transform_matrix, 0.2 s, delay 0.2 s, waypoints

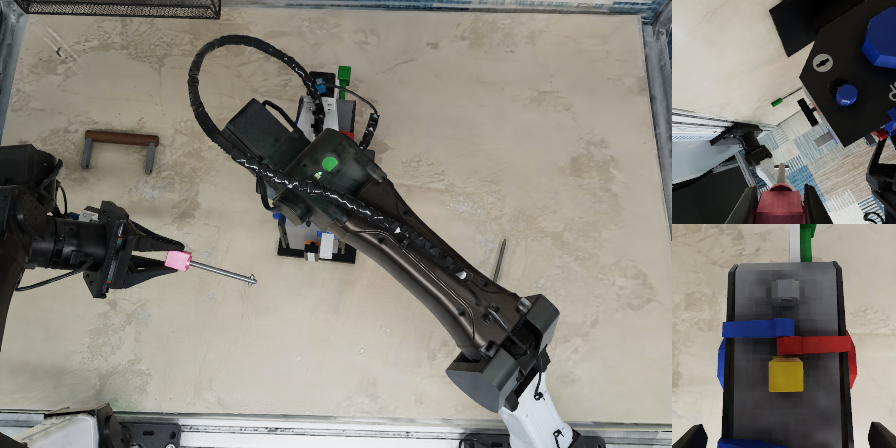R 352 15 237, 51 -4 -86, -8 -100 0, 93. L 233 198 215, 7 -80 -60, 83 -29 48, 24. Camera 33 -11 1002, 30 0 -95, 3 -100 1
right matrix: 0.860 -0.077 0.505 0.352 -0.065 -0.997 -0.042 0.015 0.507 0.003 -0.862 0.237; gripper: 0.093
left matrix: 0.553 0.830 0.073 0.233 0.534 -0.286 -0.795 0.198 -0.640 0.479 -0.602 0.215; gripper: 0.024

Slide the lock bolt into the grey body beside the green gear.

right matrix: 0.862 -0.075 0.501 0.351 -0.064 -0.997 -0.040 0.014 0.503 0.002 -0.864 0.238; gripper: 0.094
left matrix: 0.328 0.945 0.008 0.275 0.515 -0.171 -0.840 0.203 -0.792 0.280 -0.543 0.187; gripper: 0.000
